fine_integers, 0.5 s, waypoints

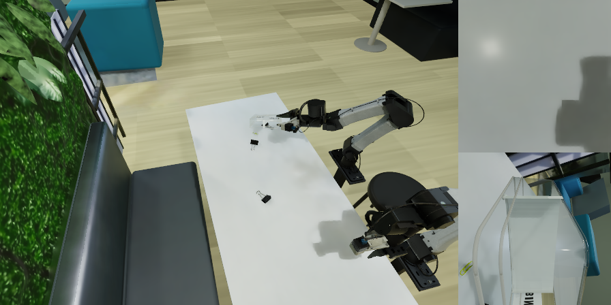R 301 -439 174, 79 -55 -28, 2 -42 91, 41. L 262 226 204, 30 2 -95, 7 -100 0, 26. Camera 727 422 979, -14 -66 -74, -98 22 -1
30075,-43856,17365,18586,5984,8899,4137,26155,22574,20394,-30904,-1048,-4714,2622

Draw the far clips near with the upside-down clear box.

34228,-40366,15316,22808,-3308,15431,0,26156,22576,20378,-30902,-1046,-4715,2560
